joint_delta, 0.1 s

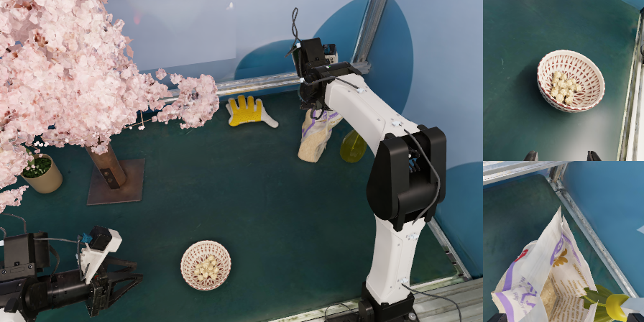R joints 6 111 102 -47 38 20, 490 -361 207, 49 -56 -67, -53 -80 29, 80. L joints 0 53 29 -43 58 42, 173 164 138, 21 -85 -49, -86 -40 32, 34. Camera -98 11 807, 59 -14 -80, -22 -98 1

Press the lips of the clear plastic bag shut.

R498526488498504486498 L500500500500500500501
